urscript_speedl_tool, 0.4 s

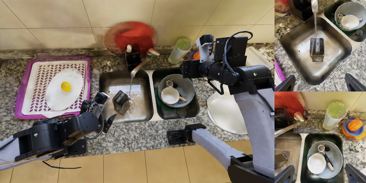R 263 450 296, -9 77 63, 99 0 15, 91. L -101 534 118, 43 69 58, 82 -4 -56, 91. Camera 707, 6 93 36, 100 -6 0

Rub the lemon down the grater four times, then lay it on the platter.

speedl(in_tool([-0.003, 0.000, 0.004, 0.00, -0.01, 0.00]), a=5) # right
rq_move(1) # right
speedl(in_tool([0.012, 0.000, -0.022, -0.01, 0.00, 0.01]), a=5) # left
rq_move(0) # left
